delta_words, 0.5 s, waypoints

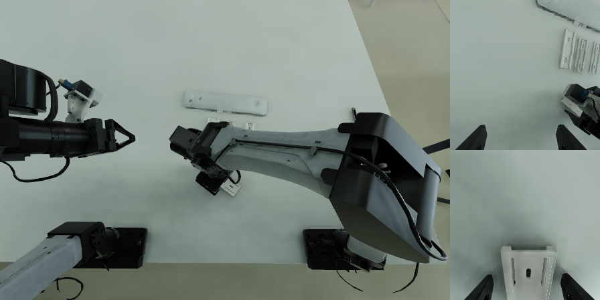R -20 551 126, 2 100 -2, 60 0 80, 66. L -253 398 180, 35 87 34, 93 -37 0, 65. Camera 564, 0 93 36, 100 0 0

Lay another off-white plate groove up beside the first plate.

R up 2 away 1 tipaway 0 close 38 L right 0 open 1
